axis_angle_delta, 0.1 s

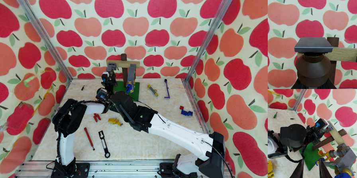R 297 48 330, 82 46 -33, 56 -56 61, 29. L 528 103 268, 93 -6 35, -9 -99 7, 28. Camera -59 -56 798, 65 0 -76, 0 -100 0

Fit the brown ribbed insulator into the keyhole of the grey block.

right position: 0.0 0.0 0.0; rotation: 0.30 0.29 0.91 0.1; gripper: 2.8
left position: 0.1 0.1 0.0; rotation: 0.97 0.00 0.26 3.7; gripper: 0.0
